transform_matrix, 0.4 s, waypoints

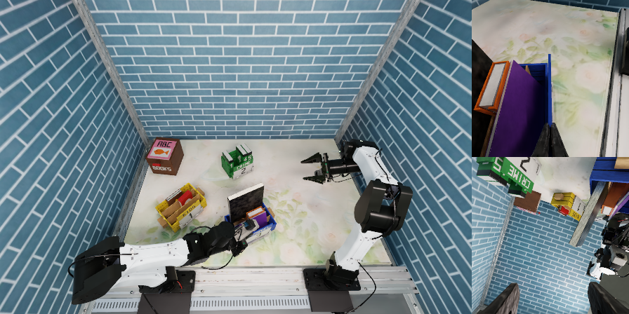R 341 -224 255, 12 93 -35, -94 0 -34, 64. L 137 -3 119, 37 -77 -51, -91 -42 -2, 3. Camera -130 60 895, 65 -1 -76, -1 -100 1
right matrix: 0.317 -0.941 0.122 0.341 -0.370 -0.005 0.929 -0.224 -0.873 -0.339 -0.350 0.255; gripper: 0.064
left matrix: 0.198 -0.907 0.372 0.137 -0.476 -0.421 -0.772 -0.003 0.857 -0.024 -0.515 0.119; gripper: 0.003

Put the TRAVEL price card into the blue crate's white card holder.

left matrix: 0.211 -0.904 0.371 0.137 -0.471 -0.427 -0.772 -0.001 0.857 -0.012 -0.516 0.117; gripper: 0.000
